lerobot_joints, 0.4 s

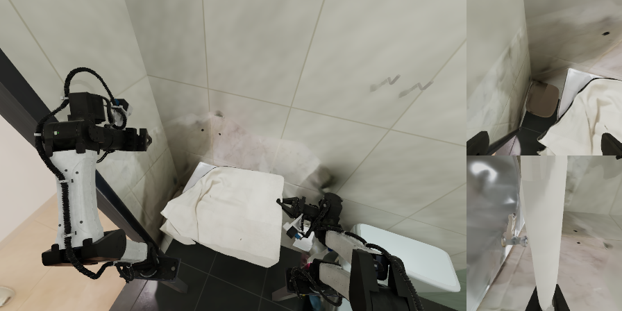R joints -5 68 13 33 -72 -113, 240 -169 149, 36 92 -12, 2 12 99, 8. L joints 14 80 116 -84 12 8, 298 349 391, 68 -4 -73, 0 -100 6, 94. Camera -122 4 850, 64 3 -77, 8 -100 2
{"right_j1.pos": -4.6, "right_j2.pos": 68.0, "right_j3.pos": 13.1, "right_j4.pos": 32.7, "right_j5.pos": -71.9, "right_j6.pos": -112.6, "right_grip.pos": 9, "left_j1.pos": 14.2, "left_j2.pos": 80.1, "left_j3.pos": 115.7, "left_j4.pos": -83.7, "left_j5.pos": 12.1, "left_j6.pos": 8.4, "left_grip.pos": 100}

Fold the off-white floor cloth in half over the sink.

{"right_j1.pos": -3.7, "right_j2.pos": 57.4, "right_j3.pos": 17.9, "right_j4.pos": 19.2, "right_j5.pos": -70.3, "right_j6.pos": -102.3, "right_grip.pos": 0, "left_j1.pos": 14.7, "left_j2.pos": 80.7, "left_j3.pos": 118.7, "left_j4.pos": -84.0, "left_j5.pos": 14.5, "left_j6.pos": 7.5, "left_grip.pos": 100}
